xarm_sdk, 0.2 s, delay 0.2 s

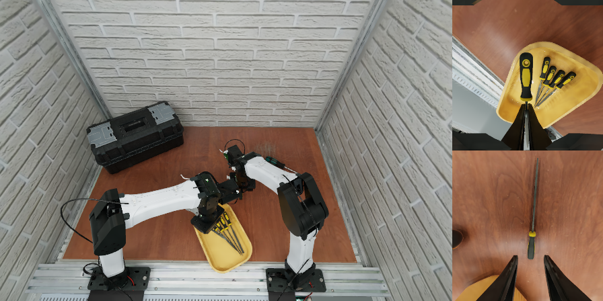R 337 -126 57, 17 -1 -98, -2 -100 0, 39. L 148 -2 112, -12 0 -99, 79 -61 -10, 6. Camera -112 -55 888, 62 -1 -79, 1 -100 1
right.set_servo_cartesian([336.8, -125.8, 57.3, 179.8, -10.0, -1.0])
right.set_gripper_position(359)
left.set_servo_cartesian([148.1, -2.3, 112.3, -174.5, 4.2, 52.9])
left.set_gripper_position(52)

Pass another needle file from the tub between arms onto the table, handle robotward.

right.set_servo_cartesian([320.4, -106.0, 84.1, 182.8, -18.5, -4.5])
right.set_gripper_position(363)
left.set_servo_cartesian([230.1, 10.8, 171.6, -164.9, 33.7, 76.7])
left.set_gripper_position(0)
